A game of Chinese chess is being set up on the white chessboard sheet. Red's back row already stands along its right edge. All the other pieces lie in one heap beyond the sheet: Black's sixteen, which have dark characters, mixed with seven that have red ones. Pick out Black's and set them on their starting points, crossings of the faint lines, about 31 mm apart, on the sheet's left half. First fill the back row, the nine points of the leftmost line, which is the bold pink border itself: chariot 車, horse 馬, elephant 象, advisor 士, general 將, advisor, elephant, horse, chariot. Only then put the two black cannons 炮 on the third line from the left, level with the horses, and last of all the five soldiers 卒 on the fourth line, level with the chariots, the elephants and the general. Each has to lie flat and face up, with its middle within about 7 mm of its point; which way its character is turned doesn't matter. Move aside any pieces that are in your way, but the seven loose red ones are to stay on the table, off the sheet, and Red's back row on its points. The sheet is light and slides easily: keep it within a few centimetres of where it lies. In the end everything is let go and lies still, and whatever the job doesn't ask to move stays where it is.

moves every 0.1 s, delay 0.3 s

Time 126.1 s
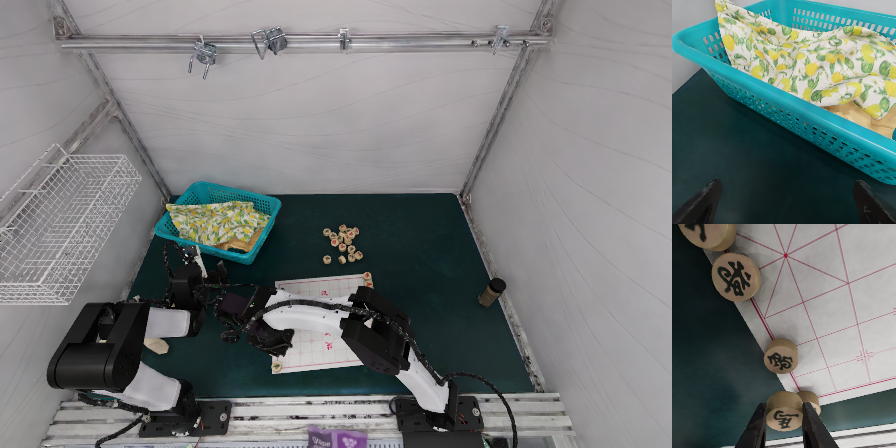C550 R460715317495600502594505467025 L401704375477542588597499525094

R504510499499500497500
R502505500
R501503500
hold
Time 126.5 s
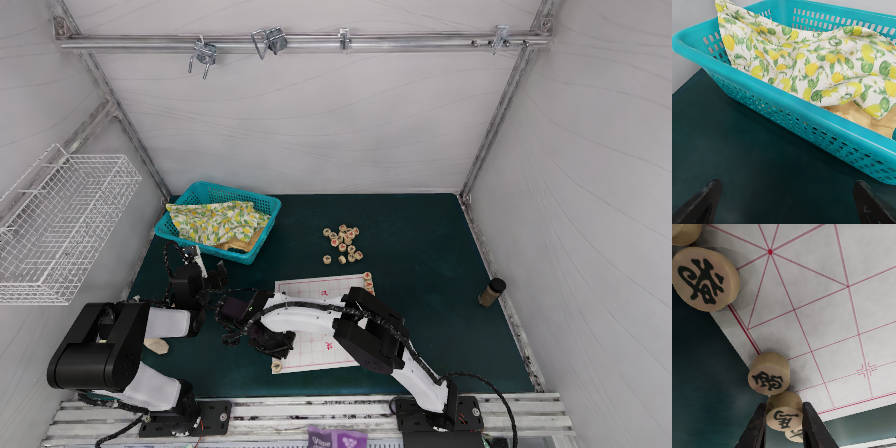C550 R461719317499600500594501467025 L401704375477542588597499525094

hold
hold
hold
R501500500500500500516
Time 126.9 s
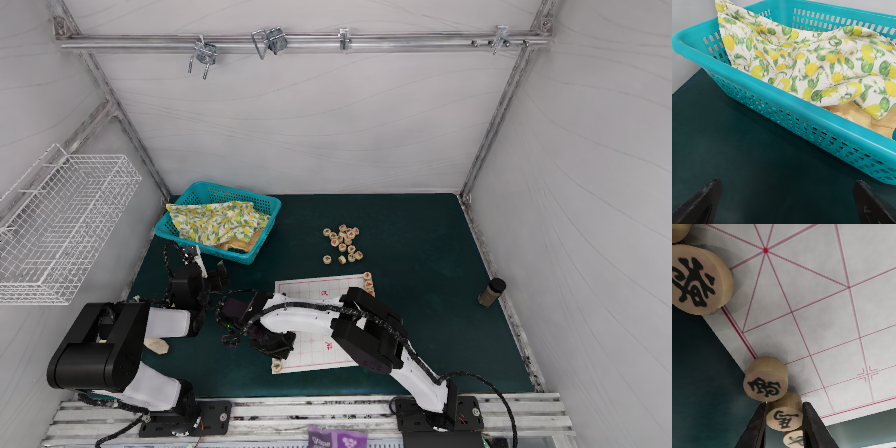C550 R462720316500600500594500467025 L401704375477542588597499525094

R501499500500500500516
R500499500500500500511
hold
hold
hold
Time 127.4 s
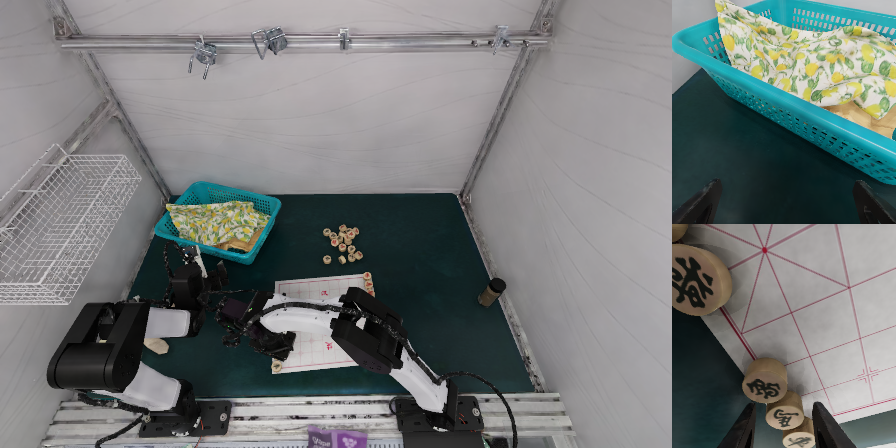C550 R462721316500600500594500467040 L401704375477542588597499525094

R498489501501500502500
R496479502502500505500
R494465504503499508494
R492452505504499511494
R497450512503492509500
R502454519502486505500
R509466524501479501500
R516475526500475498500
